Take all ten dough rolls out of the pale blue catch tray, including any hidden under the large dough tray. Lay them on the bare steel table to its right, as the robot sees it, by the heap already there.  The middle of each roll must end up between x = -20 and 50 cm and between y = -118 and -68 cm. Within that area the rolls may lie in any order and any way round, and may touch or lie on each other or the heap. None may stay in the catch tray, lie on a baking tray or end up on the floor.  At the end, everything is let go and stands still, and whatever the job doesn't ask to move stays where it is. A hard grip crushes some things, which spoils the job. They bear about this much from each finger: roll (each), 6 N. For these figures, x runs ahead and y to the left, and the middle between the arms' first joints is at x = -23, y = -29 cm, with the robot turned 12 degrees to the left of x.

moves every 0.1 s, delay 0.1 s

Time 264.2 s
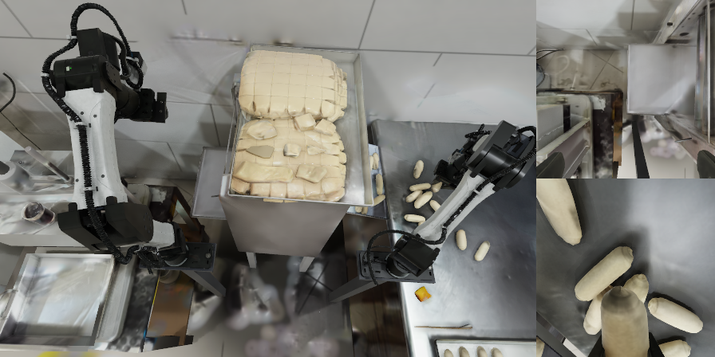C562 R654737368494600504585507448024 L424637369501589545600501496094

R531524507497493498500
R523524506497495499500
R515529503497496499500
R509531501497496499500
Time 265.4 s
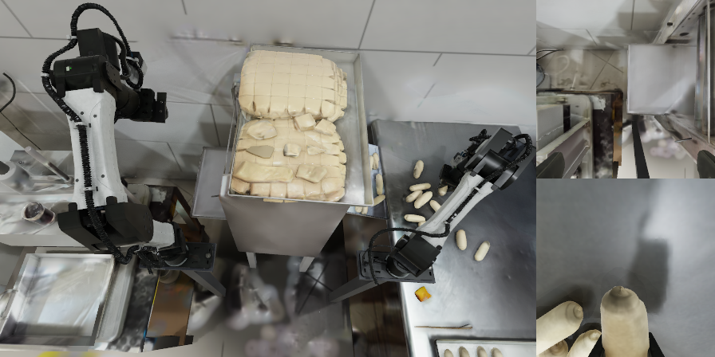C562 R665749370496600498589503455024 L424637369501589545600501496094

R507522507503500498500
R506520506502500498500
R506518507502500498500
R506516508503500498500
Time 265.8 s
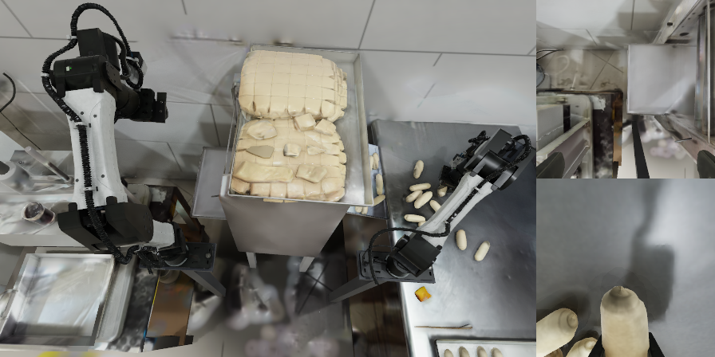C562 R665751370496600498589503455024 L424637369501589545600501496094

R506514508503500498500
R505515507502500498516
R505516507502500498516
R504515505502500498510
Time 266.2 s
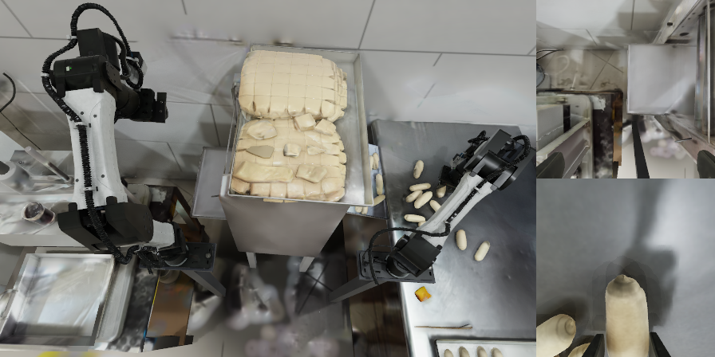C562 R666752371497600499589503455035 L424637369501589545600501496094

R502510503
R502505503
R501504502
R500504501
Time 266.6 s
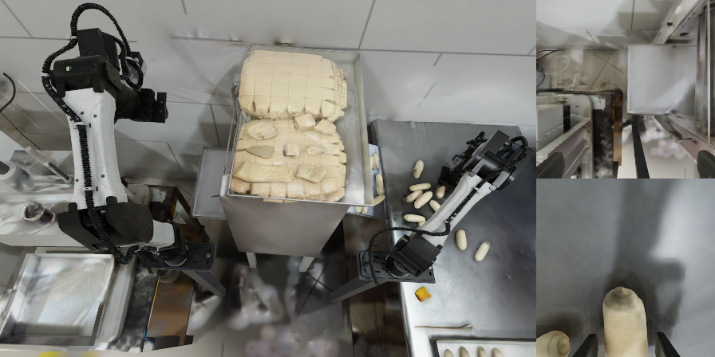C562 R667754371498600500589502455040 L424637369501589545600501496094

R500504501
R499504500
R499504500
R498504499
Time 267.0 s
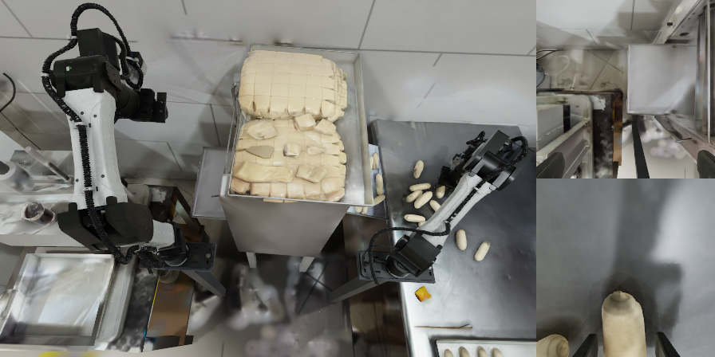C562 R667754372498600501589502455040 L424637369501589545600501496094

R498503499
hold
hold
hold
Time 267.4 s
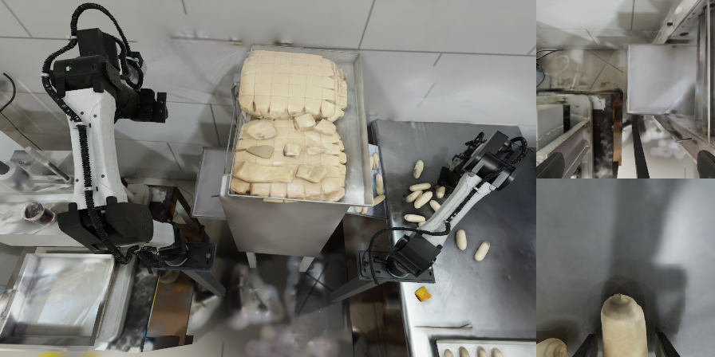C562 R667755372498600501589502455040 L424637369501589545600501496094

R499490500
R499481500
R492463498499503502500
R484444495499506503500
R473439493499509504500
R466442494500511504500
R458455495500512505500
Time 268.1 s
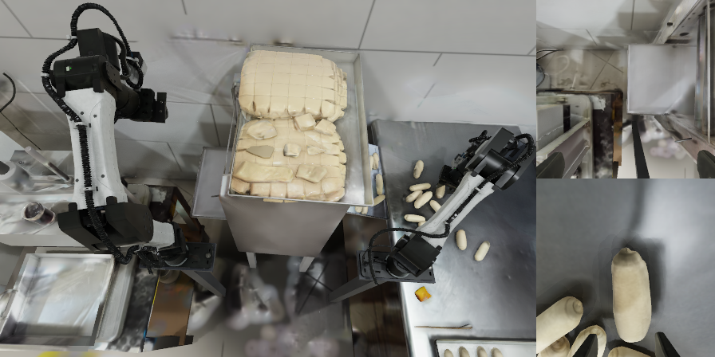C562 R663747369496600499587503451040 L424637369501589545600501496094

R449471492499512508500
R447479491499514509500
R448480493501515509500
R465479500503512506500
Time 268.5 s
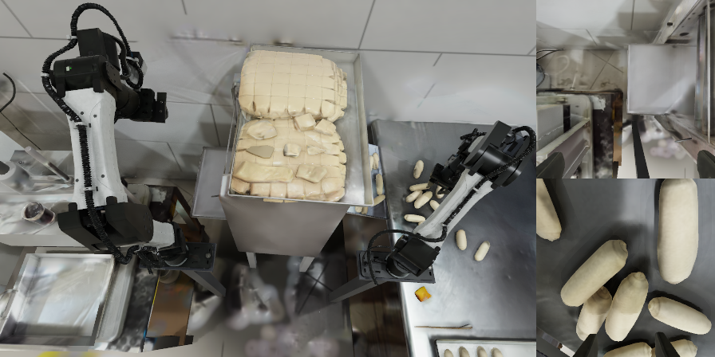C562 R649742364491599495581505442040 L424637369501589545600501496094

R467478504505513505500
R466479506505514505500
R456480502504515506500
R467481506505511505500
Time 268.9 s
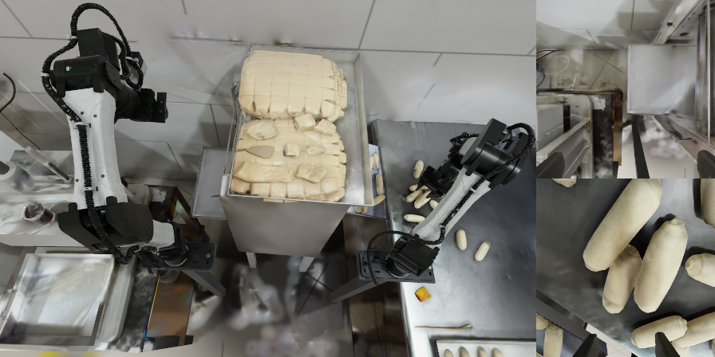C562 R638741361485599494574508433040 L424637369501589545600501496094

R466481506505512505500
R465482505506513505500
R456482501505514506500
R466482506505511505500
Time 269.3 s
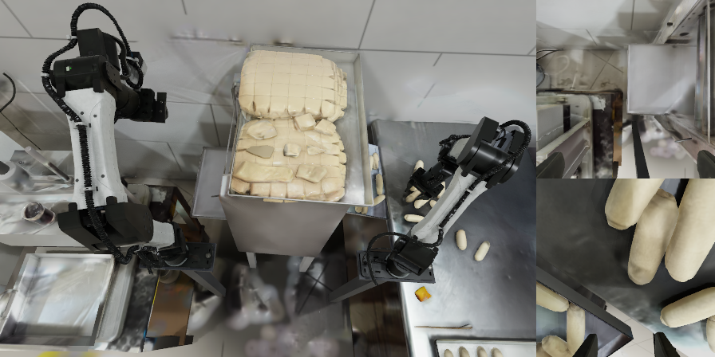C562 R626739358480598495567510426040 L424637369501589545600501496094

R467484507505511504500
R467486507505511504500
R462487502505511505500
R464490504505509505500
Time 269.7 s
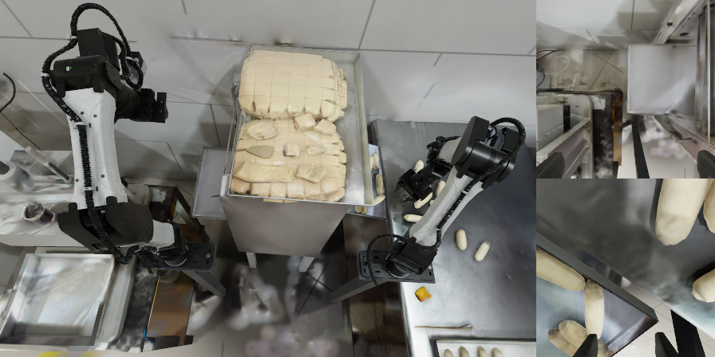C562 R616739356477597496561511421040 L424637369501589545600501496094

R471493507505509504500
R477495509505508503500
R482494509505507503500
R486495509505505503500
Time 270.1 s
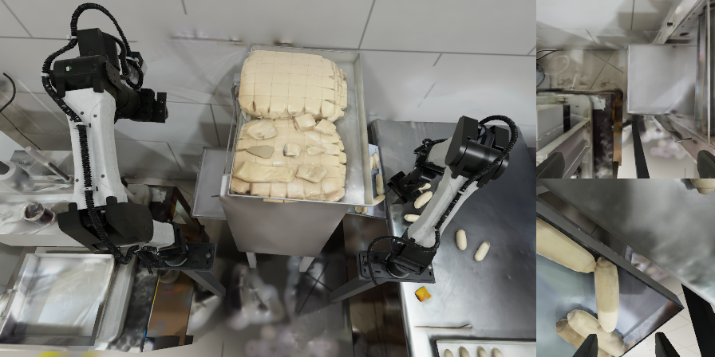C562 R608740355475597498556513418040 L424637369501589545600501496094

R489496508505504503500
R490498508505503502500
R490498505503502503500
R491497504502501503500
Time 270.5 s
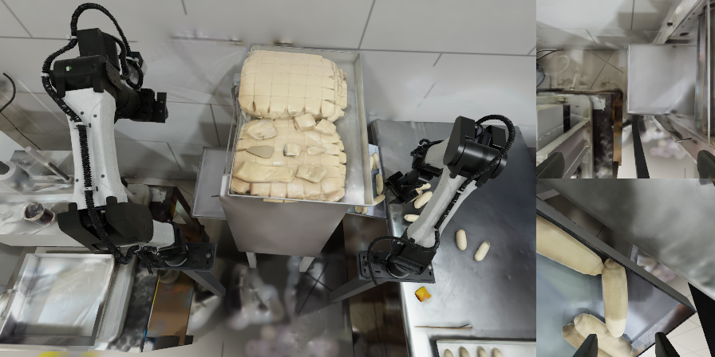C562 R606741357475597501553514417040 L424637369501589545600501496094

R492496503502501503500
R492496502501501503500
R491496502501501503500
R491496501501501504500
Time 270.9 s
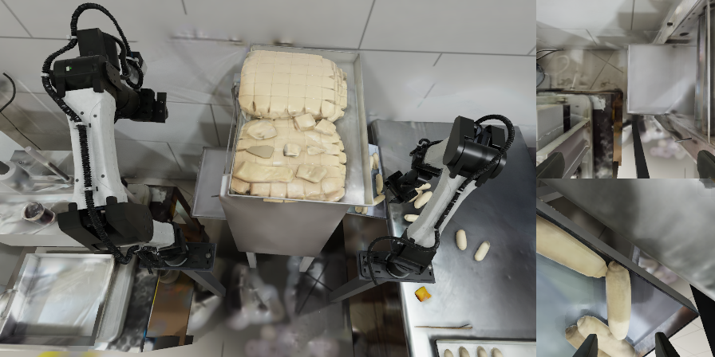C562 R606742357475597502553515417040 L424637369501589545600501496094

R493496500501501503500
R495500500
R496503500
R497504502
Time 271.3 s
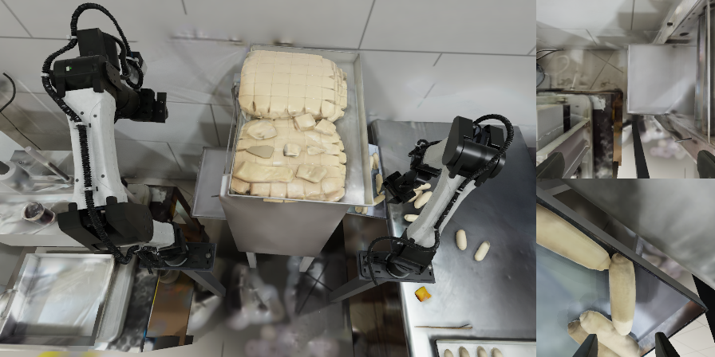C562 R604742357473596502552517416040 L424637369501589545600501496094

R498504502
R499503501
R500503499
R500503499
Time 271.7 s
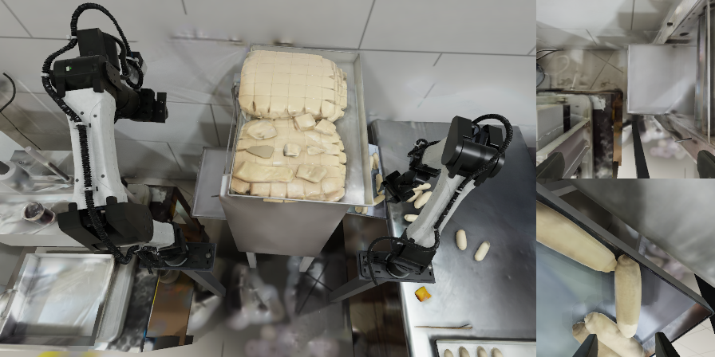C562 R604742358473596504552518416040 L424637369501589545600501496094

R500503498
R500503498
R500503498
R500503498
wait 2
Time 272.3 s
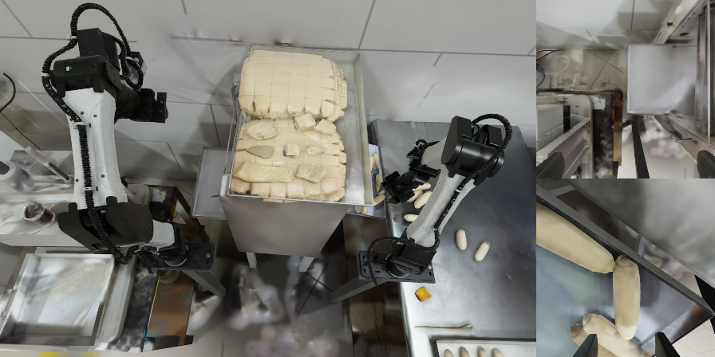C562 R604743358473596503552517416040 L424637369501589545600501496094

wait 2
R499505502
R498510504501502500500
R497514504
R496514505501502499500
